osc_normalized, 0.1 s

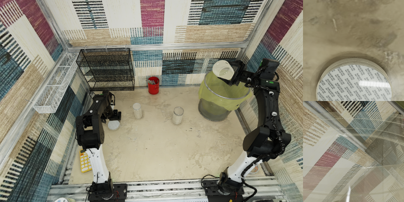R 482 -332 393, 71 67 -20, -59 42 -69, 82. L 405 328 51, 1 0 -100, 5 -100 0, 92. Camera -109 59 905, 62 0 -78, -3 -100 -2

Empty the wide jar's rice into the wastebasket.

[-0.005, 0.091, -0.015, -0.070, -0.072, 0.025, 0.12, 0.000, 0.000, 0.000, 0.000, 0.000, 0.000, -1.00]
